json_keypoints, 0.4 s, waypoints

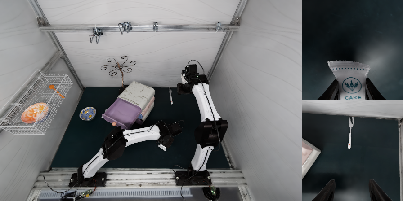R 462 -275 275, 53 4 -85, 7 -100 0, 57. L 207 -154 46, 16 -12 -98, -58 -81 1, 35. Camera -123 -55 892, 63 -1 -77, -1 -100 0
{"right": {"points": [398.4, -279.1, 376.3, 459.7, -236.3, 274.9, 464.8, -312.8, 274.7]}, "left": {"points": [188.5, -139.8, 164.1, 191.2, -176.7, 46.7, 223.2, -132.0, 46.2]}}

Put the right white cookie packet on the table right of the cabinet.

{"right": {"points": [398.4, -279.0, 376.4, 459.7, -236.7, 275.0, 464.8, -312.5, 274.8]}, "left": {"points": [183.9, -141.4, 138.4, 185.3, -174.5, 20.0, 216.2, -130.5, 20.2]}}
